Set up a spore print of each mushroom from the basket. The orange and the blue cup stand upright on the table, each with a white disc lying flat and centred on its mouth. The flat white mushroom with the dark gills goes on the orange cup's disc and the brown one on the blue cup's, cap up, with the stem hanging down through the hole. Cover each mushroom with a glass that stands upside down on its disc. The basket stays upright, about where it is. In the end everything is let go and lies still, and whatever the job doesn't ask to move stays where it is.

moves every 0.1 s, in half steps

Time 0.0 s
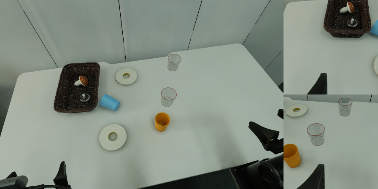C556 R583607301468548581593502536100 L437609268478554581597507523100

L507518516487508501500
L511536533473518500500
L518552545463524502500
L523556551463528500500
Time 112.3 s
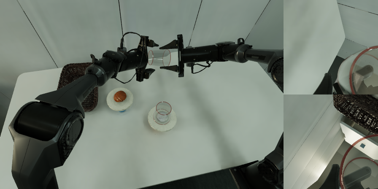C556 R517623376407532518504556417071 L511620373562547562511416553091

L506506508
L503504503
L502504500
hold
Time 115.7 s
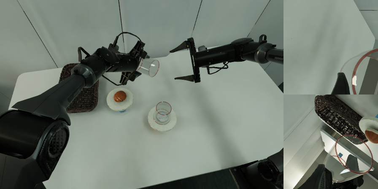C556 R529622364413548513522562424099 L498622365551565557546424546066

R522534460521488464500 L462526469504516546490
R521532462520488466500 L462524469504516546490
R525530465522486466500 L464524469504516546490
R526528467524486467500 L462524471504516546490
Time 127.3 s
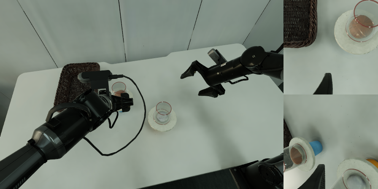C556 R545631347447581525574558467099 L470620321494582556599500511091

done
